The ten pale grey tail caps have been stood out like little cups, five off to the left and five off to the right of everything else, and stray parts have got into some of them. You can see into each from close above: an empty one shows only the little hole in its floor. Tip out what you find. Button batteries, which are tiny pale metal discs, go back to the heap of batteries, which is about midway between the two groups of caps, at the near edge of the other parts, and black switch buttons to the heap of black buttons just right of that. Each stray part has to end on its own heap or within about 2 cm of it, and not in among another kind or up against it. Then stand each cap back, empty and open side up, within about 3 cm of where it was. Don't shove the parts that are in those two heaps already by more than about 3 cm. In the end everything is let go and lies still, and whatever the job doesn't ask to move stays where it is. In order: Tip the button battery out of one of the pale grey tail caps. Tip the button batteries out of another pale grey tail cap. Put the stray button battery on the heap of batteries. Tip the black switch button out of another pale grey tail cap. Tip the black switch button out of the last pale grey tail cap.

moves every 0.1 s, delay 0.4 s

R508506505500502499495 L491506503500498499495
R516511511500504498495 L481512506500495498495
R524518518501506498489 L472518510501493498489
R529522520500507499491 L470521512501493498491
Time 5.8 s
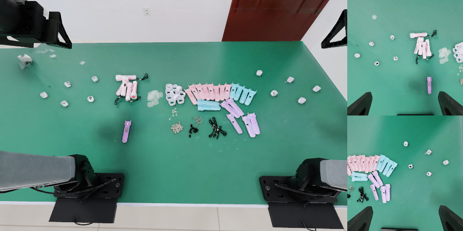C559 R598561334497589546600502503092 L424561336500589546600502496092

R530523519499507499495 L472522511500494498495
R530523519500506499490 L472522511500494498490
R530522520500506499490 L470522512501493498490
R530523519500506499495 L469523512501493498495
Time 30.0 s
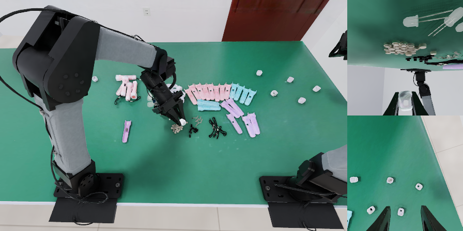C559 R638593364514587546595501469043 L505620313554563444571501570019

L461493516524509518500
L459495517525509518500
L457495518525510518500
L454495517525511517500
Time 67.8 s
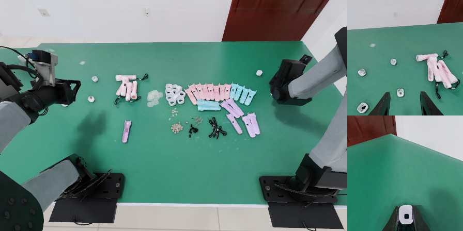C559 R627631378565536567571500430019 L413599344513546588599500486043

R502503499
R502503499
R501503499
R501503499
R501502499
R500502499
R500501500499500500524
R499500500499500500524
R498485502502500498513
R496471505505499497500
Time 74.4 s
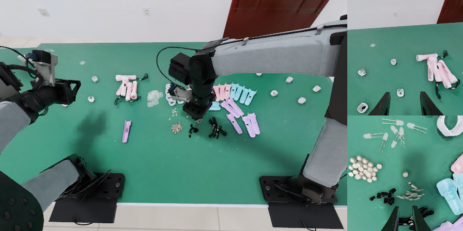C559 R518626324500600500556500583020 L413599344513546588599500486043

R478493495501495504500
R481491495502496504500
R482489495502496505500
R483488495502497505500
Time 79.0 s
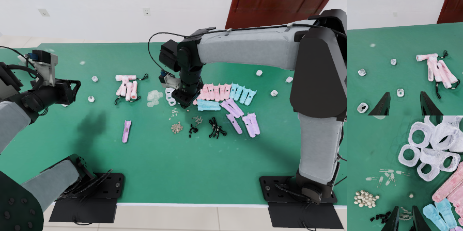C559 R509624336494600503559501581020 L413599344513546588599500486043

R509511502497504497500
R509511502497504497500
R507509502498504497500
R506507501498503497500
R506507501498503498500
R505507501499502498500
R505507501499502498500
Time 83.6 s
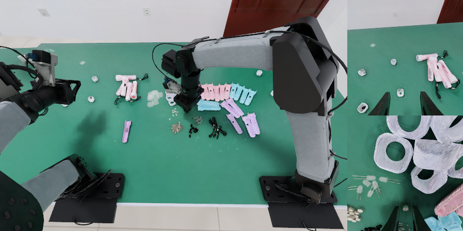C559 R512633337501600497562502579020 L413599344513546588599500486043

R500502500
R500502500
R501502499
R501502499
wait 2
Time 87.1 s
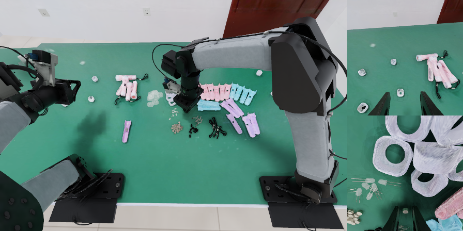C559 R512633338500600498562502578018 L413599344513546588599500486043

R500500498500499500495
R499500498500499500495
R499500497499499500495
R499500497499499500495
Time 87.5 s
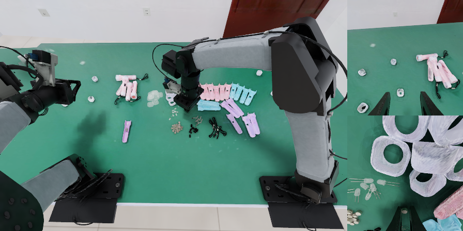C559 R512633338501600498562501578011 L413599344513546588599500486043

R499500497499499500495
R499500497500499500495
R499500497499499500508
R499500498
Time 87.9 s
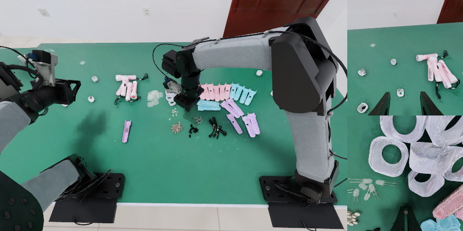C559 R512633338501600498562501578006 L413599344513546588599500486043

R499491498
R499482497
R492471489501498501500
R483461484504497503500
R476463475505497505500
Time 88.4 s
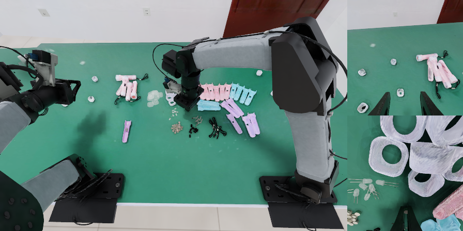C559 R512633338501600498562501578006 L413599344513546588599500486043

R471463471507496506500
R473468472507496507500
R485476479505498505500
R489485484504499504500
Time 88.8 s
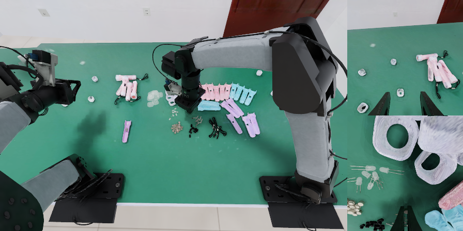C559 R512631332505600494561502579006 L413599344513546588599500486043

R490488487504499504500
R489488487504499504500
R489486487504498504500
R489484490504499504500
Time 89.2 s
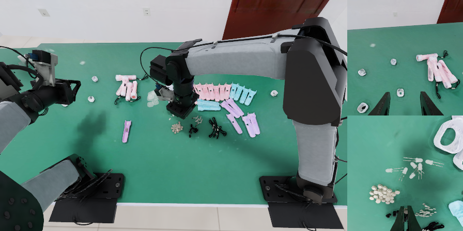C559 R506628324502600497559501581006 L413599344513546588599500486043

R490483491504499505500
R490484492504499505500
R491484492504498505500
R490484492504498505500
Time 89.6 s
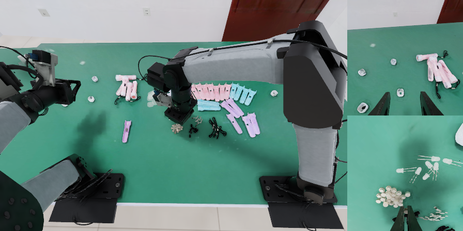C559 R504630321503600497558501581006 L413599344513546588599500486043

R492483494504498504500
R493481496504499504500
R493481498504499504500
R494481499504499504500
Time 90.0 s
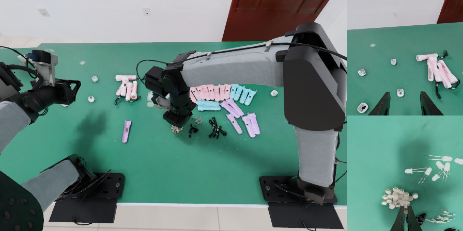C559 R503631318502600497558501582006 L413599344513546588599500486043

R494481499504499504500
R494481499504498504500
R494481499504498504500
R494481499504498504500
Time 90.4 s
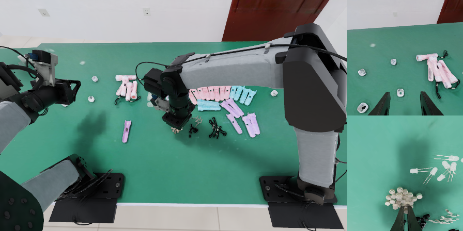C559 R503631318502600497558501582006 L413599344513546588599500486043

R494481499504498504500
R494481499504498504500
R495483499503499504500
R497490500502499502500
R499497500
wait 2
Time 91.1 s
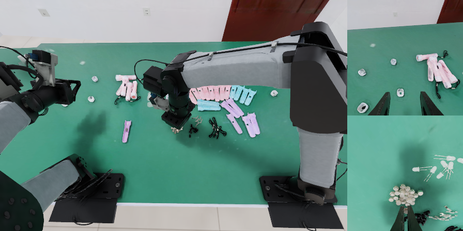C559 R501627317498600499557501582006 L413599344513546588599500486043

R500504500
R500507500500500499500
R500509500499500498500
R501512500
R501515500499500497500
R501515500499500497500
R502517500498500496500
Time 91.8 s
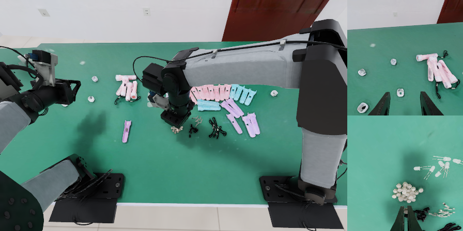C559 R501626317497600500557502582006 L413599344513546588599500486043

R502518500498500496500
R502517500498500496500
R502516500498500496500
R502514500499500497500
R501514500499500497500
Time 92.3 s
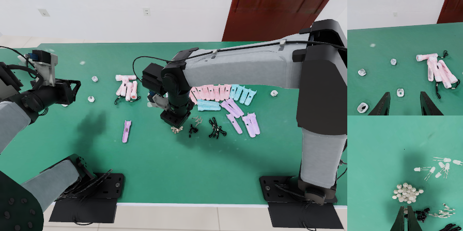C559 R501627317497600500557502582006 L413599344513546588599500486043

R502514500499500497500
R502514500499500497500
R502514500499500497500
R502514500498500497500
R503514500498500497500
R503513500499500497500
R502510500
R502510500499500497500
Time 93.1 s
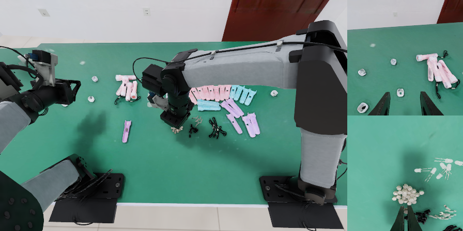C559 R501628317497600500557502582006 L413599344513546588599500486043

R503510500499500497500
R503510500499500497500
R503510500499500497500
R502510500499500497500
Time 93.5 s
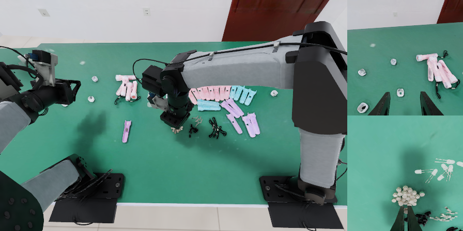C559 R501628317498600500557502582006 L413599344513546588599500486043

R502510500499500497500
R502508500
R501505500
R501504501
R501504500
R501504500
R501504500
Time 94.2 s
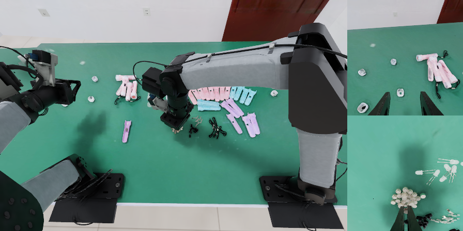C559 R501630317499600499557501582006 L413599344513546588599500486043

R501504501
R502504501
R501504501500500499514
R501504501500500499508
R501504500
R501504500
R501504500
R501504500
R501504500
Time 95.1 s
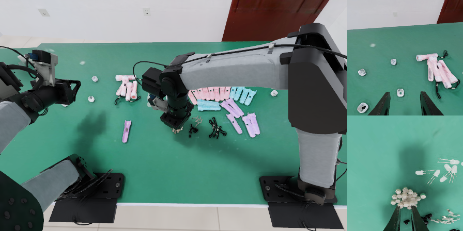C559 R501630317499600499557501582015 L413599344513546588599500486043

R501491501501500500500
R501479501501500502500
R508459504505502507500
R514441508508504512500
R526443512511507514504
R535457516511509514500
R544477519509510511500
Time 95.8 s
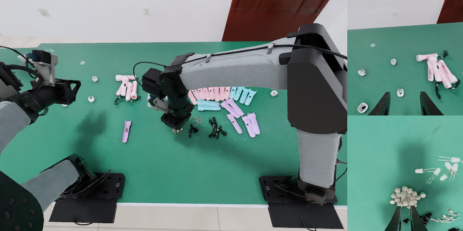C559 R502629317501600499557501582015 L413599344513546588599500486043

R548488518508510509500
R547489516509510509500
R546487516509509510500
R531487512507505507500
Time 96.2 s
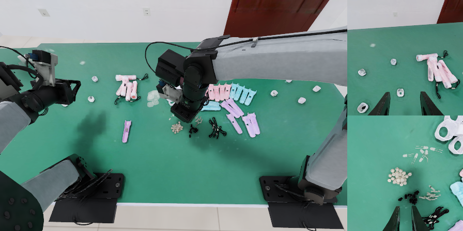C559 R511617319487599509562501579018 L413599344513546588599500486043

R531489511507505506506
R533491512508505507506
R543491514509507508500
R530489511508505507500
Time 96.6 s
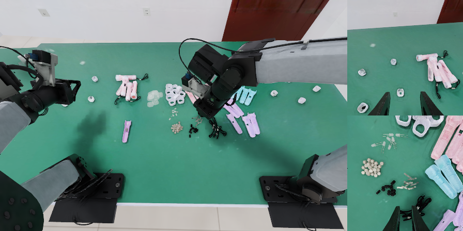C559 R525616324480596518571501571018 L413599344513546588599500486043

R530490509508504507500
R533492510508505508500
R542493512509506508500
R527491508507503507500
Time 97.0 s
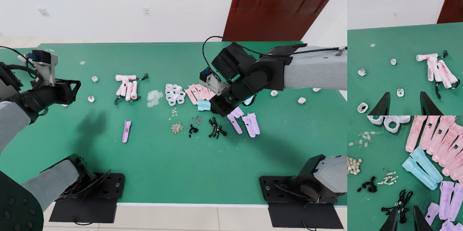C559 R536616328477593528576500565023 L413599344513546588599500486043

R526492507507502506506
R530493509509503507506
R539493511510505508500
R526492506508502506500
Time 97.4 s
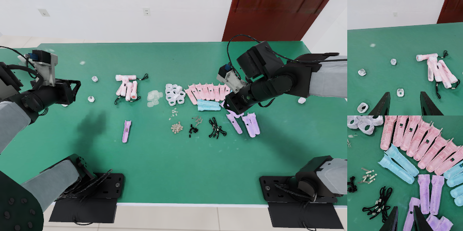C559 R548616331475589537581499558023 L413599344513546588599500486043

R524493506508501506500
R528493508510502507500
R538493510511505507500
R525493505508501506500
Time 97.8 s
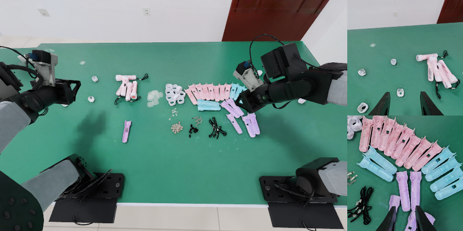C559 R559616335473585546586499551028 L413599344513546588599500486043

R523493506508501505507
R527493508510501506507
R536492510512504506500
R523493505509501505500
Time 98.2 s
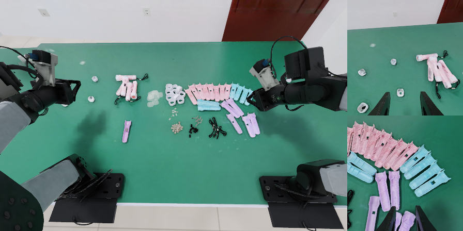C559 R570616338474579555590500544028 L413599344513546588599500486043

R522492505510500504500
R527492508512501505500
R536494509512504505500
R521497504508501504500
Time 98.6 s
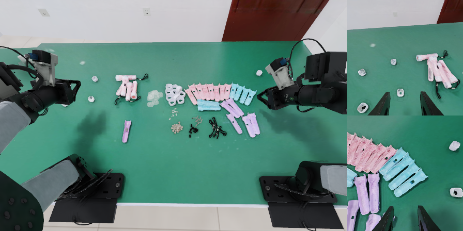C559 R581616342475573563593500536035 L413599344513546588599500486043

R520500504508500504506
R525500508510501504506
R531502509510503505500
R520502504507501505500
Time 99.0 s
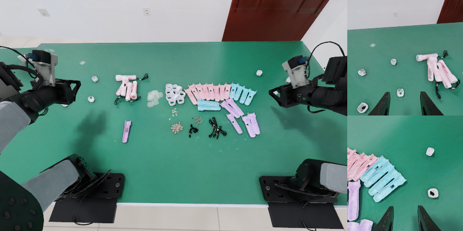C559 R592615345478565573596499529035 L413599344513546588599500486043

R509506505507499504500
R503508507508498503500
R502513505506499504500
R502513502504499505500
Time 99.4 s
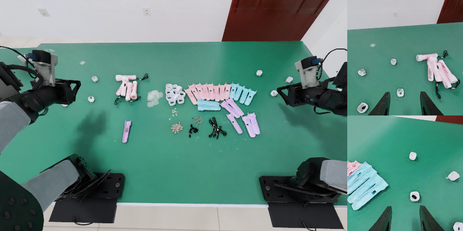C559 R601616349481558580597499524040 L413599344513546588599500486043

R502509502504500505500
R502506502503500505500
R502506501503500505500
R502505501503500504500
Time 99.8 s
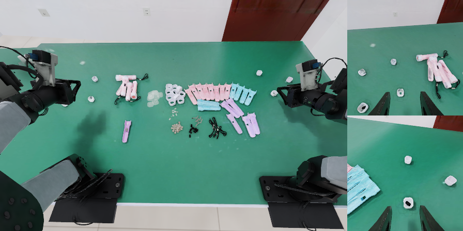C559 R603620353480550584597497524040 L413599344513546588599500486043

R502506501503500504500
R502504500502500504500
R502501499501500504500
R501498498501500503500
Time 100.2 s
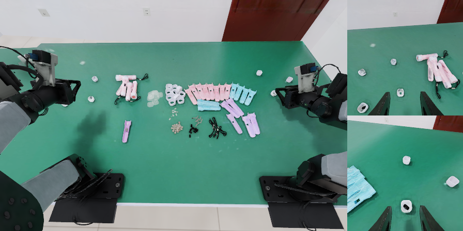C559 R604623354480546586597498524040 L413599344513546588599500486043

R501496498502500502500
R501496498
R501497498
R502497498
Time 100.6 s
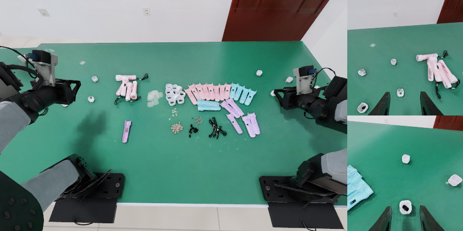C559 R604624355480546587597499523040 L413599344513546588599500486043

R501497498
R501497498
R502497498
R502497499
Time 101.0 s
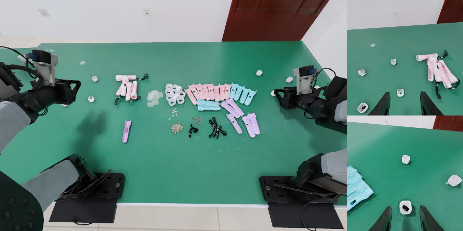C559 R604624355480545587597499523040 L413599344513546588599500486043

R502497499
R502497499
R502496499
R502496499
R501496499
R502496499
R502496499
R502496499
R502496499
R502496499
R501496499
R500497499
R500497500
R500498500
R500498499
R500498500
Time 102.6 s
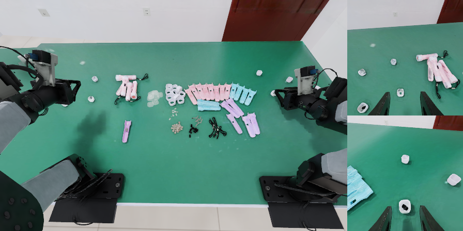C559 R604624355479545587597500523040 L413599344513546588599500486043

R499504503503498501500
R499509505505497502500
R497514502503497503500
R496514501501497504500
R496510502502497503500
R497510503503498502500
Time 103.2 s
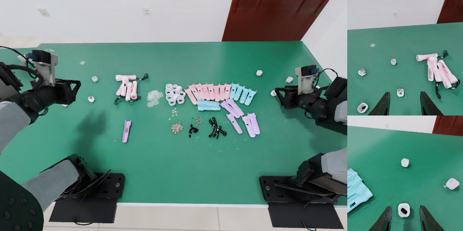C559 R604624357478540589597498525040 L413599344513546588599500486043

R498509504503498502500
R498508502
R498507502501499503500
R499505503503500502500
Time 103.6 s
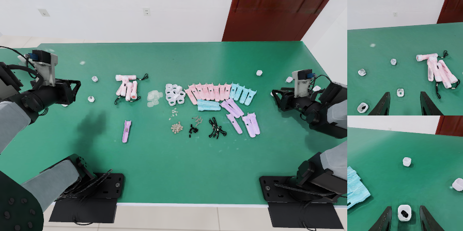C559 R604627358475536590596499527040 L413599344513546588599500486043

R499506502
R499505501
hold
hold
